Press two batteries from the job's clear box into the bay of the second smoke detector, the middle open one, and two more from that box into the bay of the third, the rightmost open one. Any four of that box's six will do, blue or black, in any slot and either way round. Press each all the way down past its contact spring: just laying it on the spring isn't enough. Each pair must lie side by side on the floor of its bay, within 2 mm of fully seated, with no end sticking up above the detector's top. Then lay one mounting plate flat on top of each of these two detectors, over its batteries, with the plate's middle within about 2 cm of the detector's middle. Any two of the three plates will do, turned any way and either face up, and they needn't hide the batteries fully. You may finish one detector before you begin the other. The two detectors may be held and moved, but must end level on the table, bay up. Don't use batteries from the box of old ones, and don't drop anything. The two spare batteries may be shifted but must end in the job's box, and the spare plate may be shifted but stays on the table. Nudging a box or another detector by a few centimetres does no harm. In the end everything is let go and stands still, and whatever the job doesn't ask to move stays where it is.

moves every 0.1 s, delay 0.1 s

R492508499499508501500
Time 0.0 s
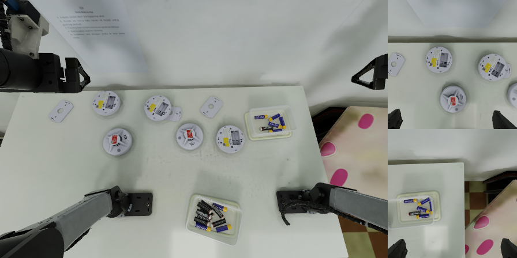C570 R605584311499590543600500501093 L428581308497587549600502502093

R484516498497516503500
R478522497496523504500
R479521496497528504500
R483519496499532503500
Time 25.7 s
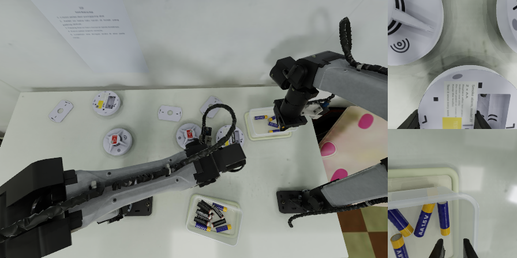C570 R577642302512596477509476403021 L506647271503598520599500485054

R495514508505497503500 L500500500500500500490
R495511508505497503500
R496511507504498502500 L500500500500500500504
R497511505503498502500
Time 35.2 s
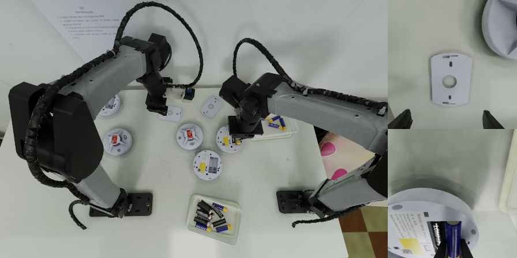C570 R539645293499599484600501500014 L475640322513599498489499401073

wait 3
R500498500500500500514
R500496500500500500508
R500489500
R501484499
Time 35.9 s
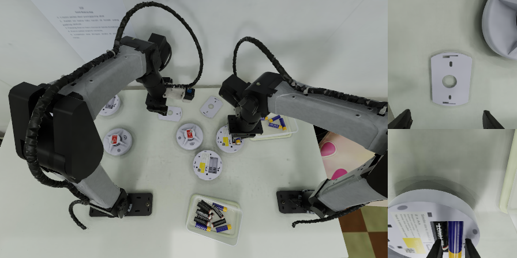C570 R538644294499599484600501500023 L475640322513599498489499401073

R499487497500507497500
R497493495500514494500
R496498493501520491500
R495501494501524489500
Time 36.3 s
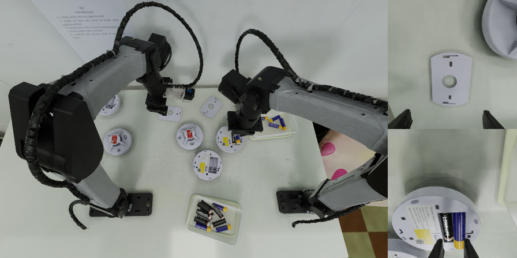C570 R537641295498599485600501493022 L475640322513599498489499401073

R495504494501526488513
R496505496501527488513
R500503496501521490508
R500502496501521490516
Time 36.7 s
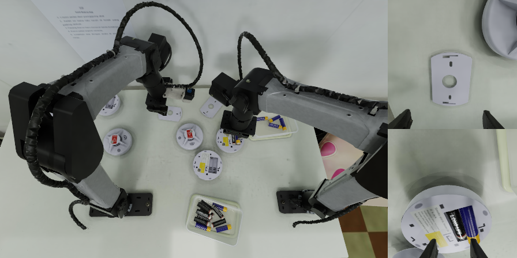C570 R533641294503599486596493472034 L475640322513599498489499401073

R499502496501522489515
R499502496501518490508
R502503496501512492500
R506502495500506494500
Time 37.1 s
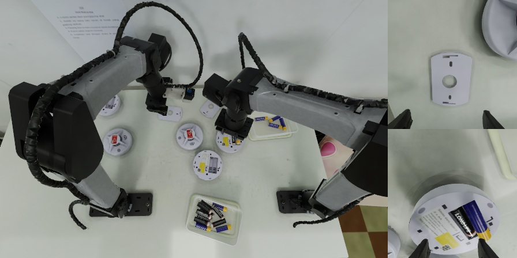C570 R531642295507599486589488455049 L475640322513599498489499401073

R507501496500503495500
R506501496500502496500
R506501496500501496500
R505501496500501496500
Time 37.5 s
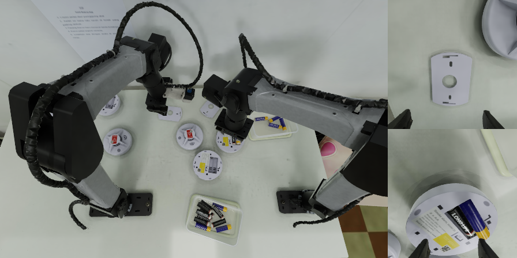C570 R532642294508599486586486452049 L475640322513599498489499401073

R504501497
R503502497
R502502499
R501502499
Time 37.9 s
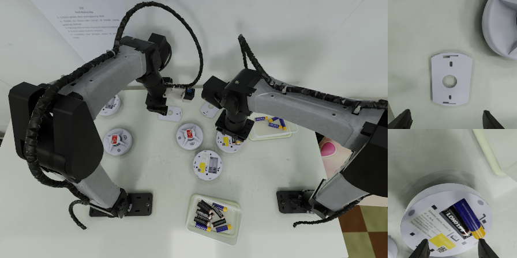C570 R533642294510598486586484451049 L475640322513599498489500401073

R501502499
hold
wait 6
R499502500 L503513498500501500500
R498504500500499500500 L506524497500502500500
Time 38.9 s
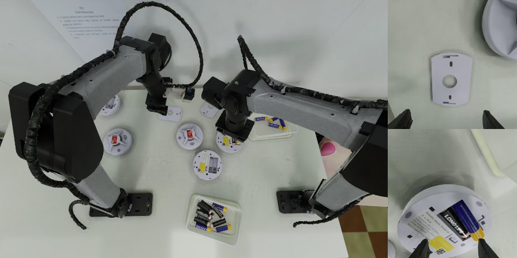C570 R533642293511598486586483451049 L475640322513599498489500401073

R498505500 L506529495
R497509501 L505532495
R497511502 L503527497
R497510503 L502520499
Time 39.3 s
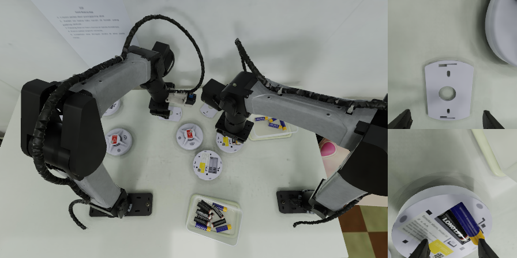C570 R533644293512598485586482451049 L476646322513599498487499401073

R496513503 L501517499
R496516503 L501515498
R496518503 L500515496
R497519504502500502500 L500515495
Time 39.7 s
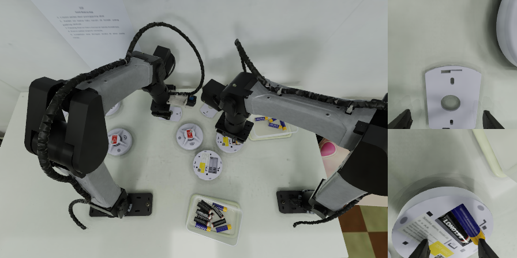C570 R533644293512598485586482451049 L477651323514599499487501401073

R497519504502500503500 L500515495
R498518503 L500512495
R498518503502500504500 L499510494
R498519503504500507500 L499508494
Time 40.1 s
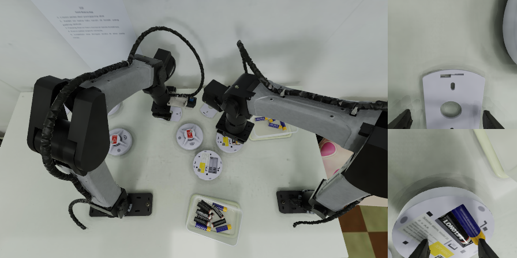C570 R533644293510599487586485451049 L477653323514599499487501401073

R499519502505500509500 L499507494
R498520503505500511500 L499507493
R498518502505499511500 L499506493
R498517501504499511500 L499506494
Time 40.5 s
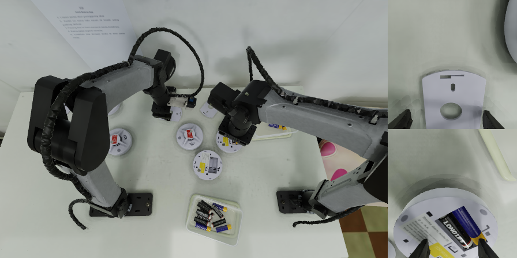C570 R533645293501600494587496451049 L477654322514599499487501401073

R498516501502499508500 L500503497
R498515501500499505500 L501502499
R498515501498499502500 L500501499
R499515500
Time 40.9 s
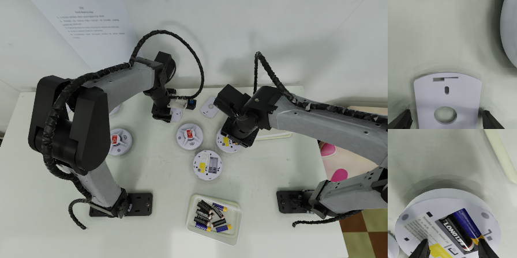C570 R533645293495600498587504451049 L477655321513599498487500401073

R499515500
R499515500
R499515500
R499515500
R499500500 L500499500500500500481
R499485500 L500499500500501500481
R498470501 L500499499500501500490
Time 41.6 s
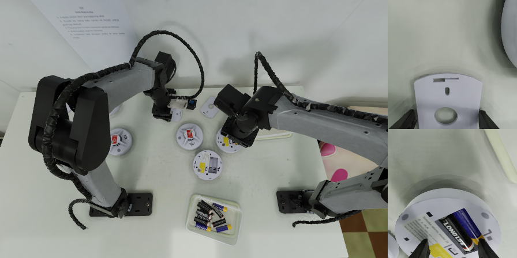C570 R533645293495600498587503451049 L477655322513599498487500401062

R497467502
R505462506499507503500
R516461508499514502500 L499498499
R516466507499513502500 L499498499500501500506
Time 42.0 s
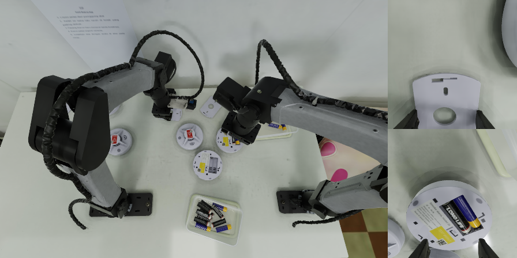C570 R534639293497600495586500449049 L477655322513599498487500401059

R517471508500516502500 L500483499
R518479508501518502500 L500468499
R517484508501518502500 L500462499
R519485511501520502500 L503451504
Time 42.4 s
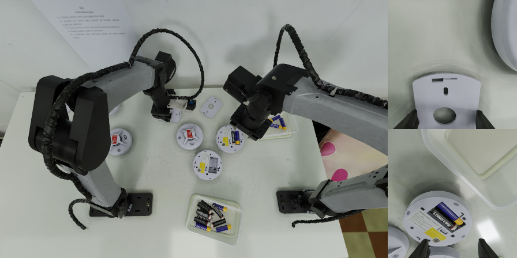C570 R541634296499600493577497437049 L476653320512599495487497401059

R520486510501521502500 L504445503503501499500
R519488509501519501500 L504449501503501499500
R521489509502520501487 L515458493502503499500
R522490509501521501487 L525466485501505499500
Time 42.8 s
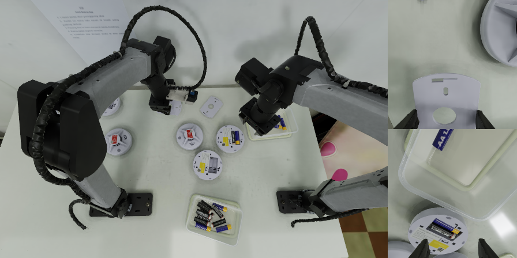C570 R547633299499600492564494423047 L478641321513599497486499401059

R521490508502519501493 L527473485501506499500
R521490509502520500487 L531478486502505499500
R522490509502520500487 L533482487503505498500
R521490509502519500493 L532484490504504498500
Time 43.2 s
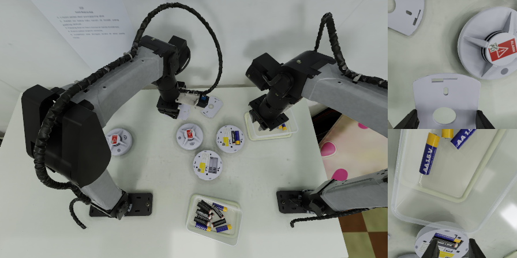C570 R553633301500600491550493414031 L485637316511599493478496403059

R523490510502520499500 L536485489504505498500
R524490509502520499500 L538486489504504498500
R522490508502519499500 L534488491504503498500
R523490509502520499500 L536491490503504498500
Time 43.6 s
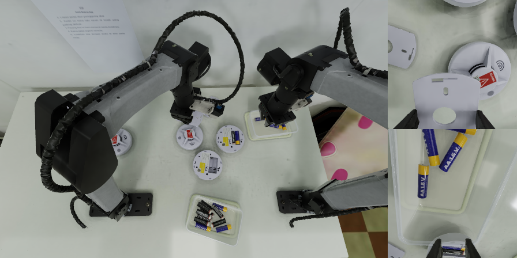C570 R560633304500599490530490405024 L498635309511599493469497405059

R524490509501520499500 L537494489502504499500
R522490509502519499500 L534495492502504499500
R523491510502520498500 L536497490501504499500
R521491511502519498500 L534497490501504499500
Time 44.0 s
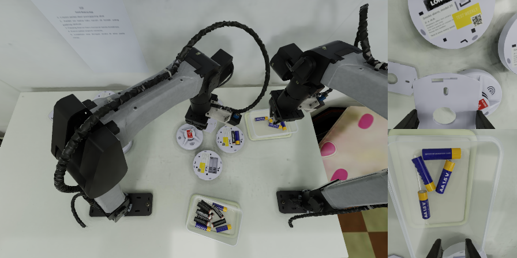C570 R567633306500599488511488401024 L509634304511599493461498408059

R520491512502518498500 L534496491502504499500
R514491510502513499500 L524496495
R511496508502511499500 L520496497501501499500
R509500506501509499500 L517496499501500499500
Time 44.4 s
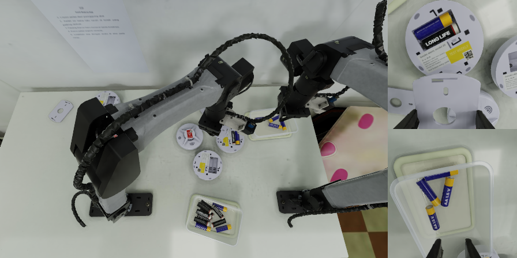C570 R573632309500599488496488401024 L518634299511599493455498411059

R510502506501509499500 L518496499
R509504506501508499500 L517497498501501499500
R508504506501507499500 L516497498
R507504505501506499500 L514497500
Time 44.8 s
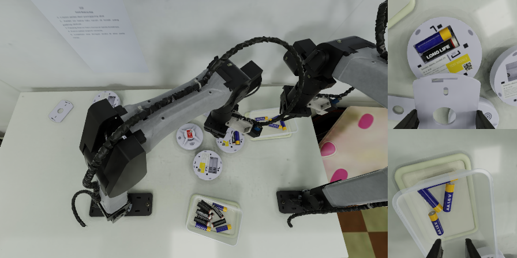C570 R575633309500599487489487401024 L522634297510599492453498412059

R507503505502506499500 L513497501501500499500
R507503505502506500500 L513496501
R507503505502506500500 L513496500502501499500
R506502506502505500500 L511497501
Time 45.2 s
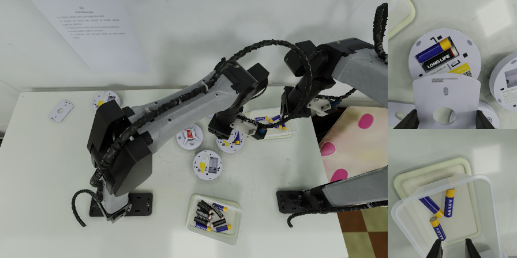C570 R576634309501599486485487402024 L525634296510599492452498412059

R504501505502503500500 L508497502
R503500505502502500500 L506497504
R503499504 L505497505
R503499504 L505497505
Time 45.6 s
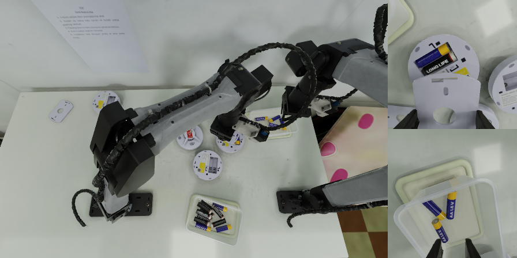C570 R577635310500599487483487402024 L526634295510599492451498413059

R503499504 L505497505
R502499503 L505497505
R501499502 L503499503
L502500502
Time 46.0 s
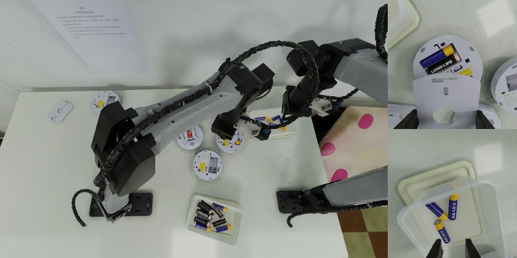C570 R578635311500599488482488402024 L527633296511599493451499413059

hold
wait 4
R499510498500498500500 L509511495
R499519496500496500500 L516521491
R498524495500495500500 L520528488
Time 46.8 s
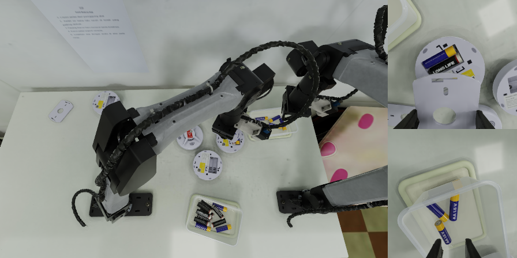C570 R578637310500599487481488403024 L529634296511599494452500412059

R498525498502495500500 L514529490
R497523502503496501500 L506524496
R497522503503497501500 L501517500
R497514505502497501500 L500511501
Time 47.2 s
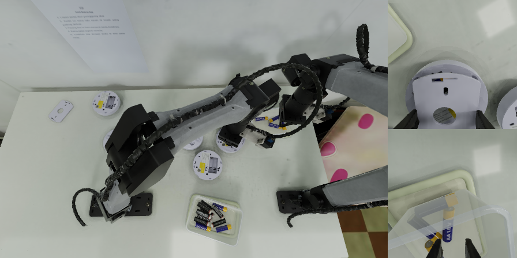C570 R579644308501599486482487402024 L533641293510599493451499413059

R497513504502497501500 L499510501
R497513503 L498510500
R498514500 L497511500
R498512500 L497511499
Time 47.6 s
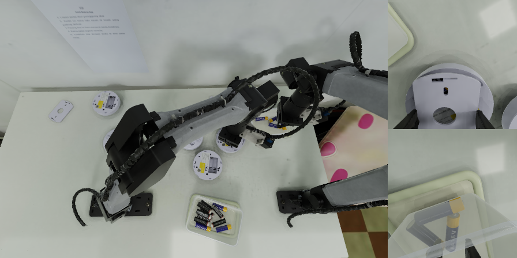C570 R578647308501599489482489402024 L534643293512599494451501413059

R498512500 L497509500
R498512500 L497507499
R498513499 L496506499
R498510499 L496506499
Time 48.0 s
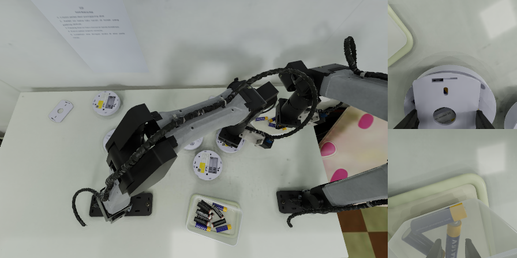C570 R579650308500599489482489402024 L534644293512599494451501413059

R498507500 L496506499
R498504500 L497505499
R498504500 L498503499
R498504499
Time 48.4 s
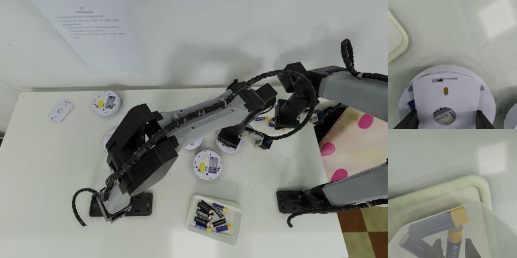C570 R578652308500599490483490402024 L533645293511599494451500413059

R498504499
R498503499
R498501499
hold
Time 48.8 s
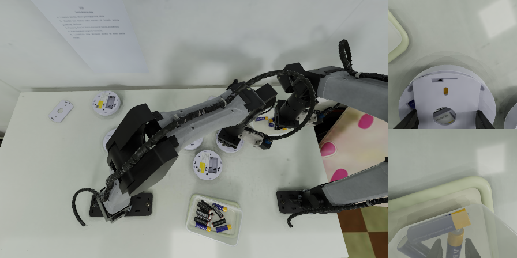C570 R578653308501599489484489402024 L533645293511599494451500413059

hold
hold
hold
hold
R500500500500500500484 L499500500500500500514
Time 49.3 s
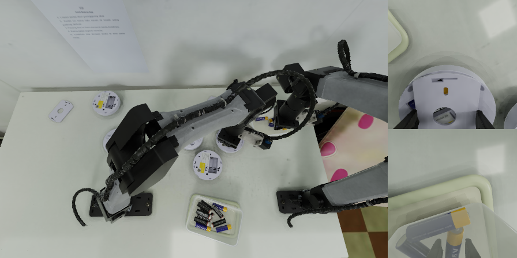C570 R578653308501599489485489402024 L533645293511599494451500413059

R500499500500500500484 L499500499499500500513
R500499500500500500492 L499500499499500500508
R500499500500500500495 L499499499
R500478500 L496476500499499500500
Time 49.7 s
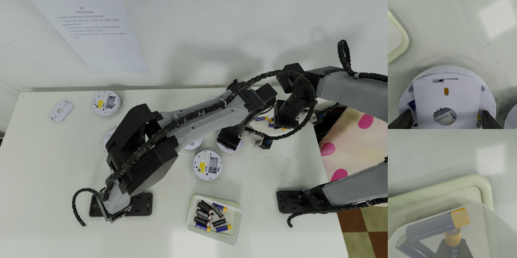C570 R578653308501599489485489402014 L533645293511599494451500413071

R500457500 L494453502499498500500
R499445500500500500505 L480451505500494500500
R498442498 L469458508501490498500
R499446492500499500500 L454471505500487500500
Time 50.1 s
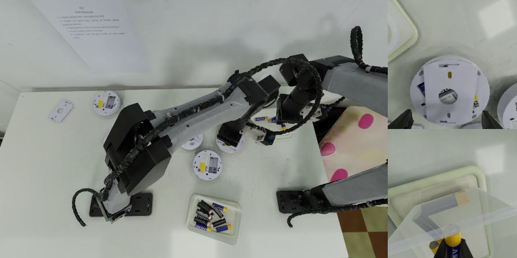C570 R578646310501599489485489402014 L532639294511599494452500412071

R500461489 L465477504500490499500
R495470486499495499500 L469480506502490497500
R490477485500491499500 L468484506502490497500
R485477485502488499500 L461485507503489497500
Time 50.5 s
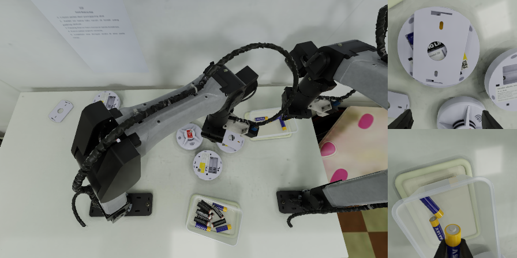C570 R576634308501599488488488401014 L517636295509599492465496406071

R489478491504490499500 L472483510504490495500
R489482492505490499500 L473482511505490495500
R489486493505489499500 L471484511505490495500
R485488491505487499500 L464486511504488496500
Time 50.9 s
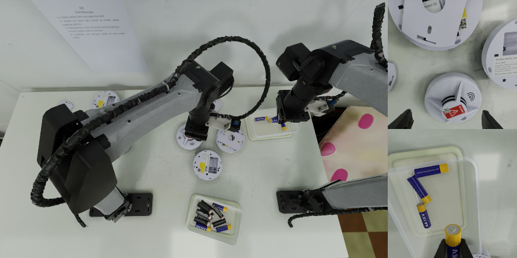C570 R571631305503599488499488401014 L506635297509599493475496403071

R489490492504490499500 L471485511504490496500
R490491492504490499500 L472485511505491496500
R490492491504489499500 L470487510505491496500
R487493489504487499500 L463488510504489497500
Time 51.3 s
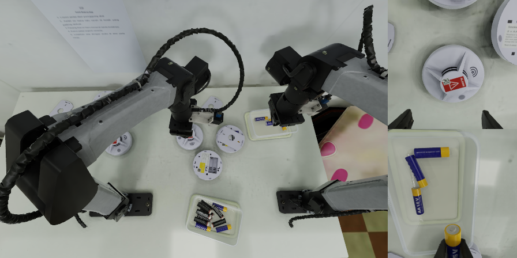C570 R565630302506599491513491401014 L493635299510599495489496401071

R490493491504490500500 L470486510505491497500
R490493493505490500500 L471486511505492497500
R489493493505489500500 L469488509505492497500
R485493492506487500500 L463489510504491497500
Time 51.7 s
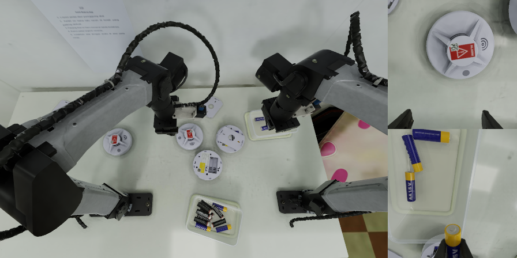C570 R560630298508599493525491404014 L481634301511599496503496400071

R488493495505490500500 L469488509504493497500
R489493495506490500500 L471488509505494498500
R488493496506489500500 L469489508504494498500
R484493494506487501500 L463489508504492498500
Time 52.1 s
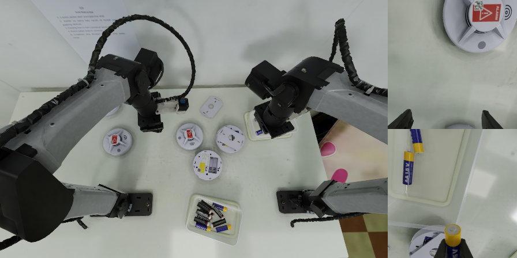C570 R556630295510599496537492407014 L469634304511599498515497401071

R488493496505490501500 L469488508504494498500
R488493496505490501500 L470489506504495498500
R487493496506489501500 L468489506504494498500
R483493494506487501500 L462489507504493498500
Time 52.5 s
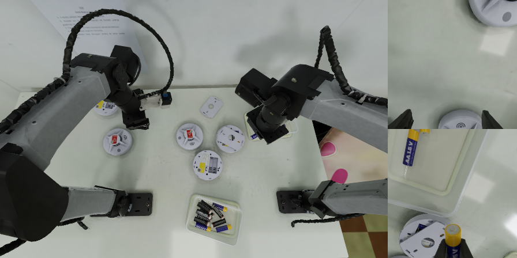C570 R551630292511599499548493413014 L457634306511599500527497404071

R486493497506490501500 L469489506504494498500
R487493498505490501500 L471489506503495499500
R485493498506489501500 L469489507503494499500
R481493497506487501500 L463489509503492499500
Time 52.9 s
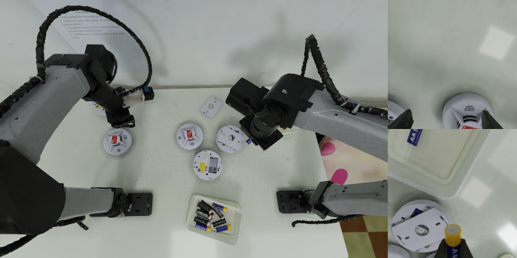C570 R546630289512599502559495419014 L445634308511599502538498408071

R483493499505489502500 L469489509504494499500
R483494500505490502500 L470489511503495499500
R482495500505489501500 L468490512503494499500
R478495498505487501500 L462490514503492499500
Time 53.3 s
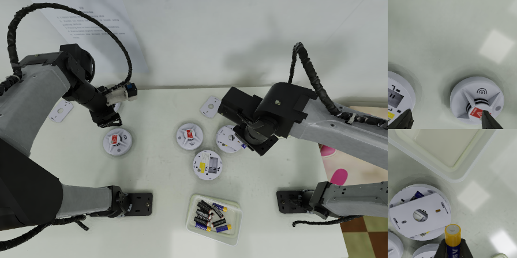C570 R542629286512599506569496427014 L433634309511599504548498413071

R481495500505489501500 L468490511503494499500
R482494500505489501500 L470490511503494499500
R482494499505489501500 L468490511503494499500
R478494498505487501500 L462490513503492499500
